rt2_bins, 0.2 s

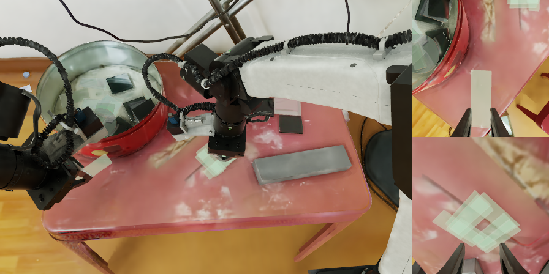R 281 -73 39, -2 1 -100, 99 -16 -2, 42. L 210 188 112, 28 -36 -89, -78 -62 1, 22. Camera 10 3 582, 48 -6 -87, -7 -100 3

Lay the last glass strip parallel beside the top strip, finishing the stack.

0 123 130 127 126 129 157 141 128 128 128 128 128 128 210
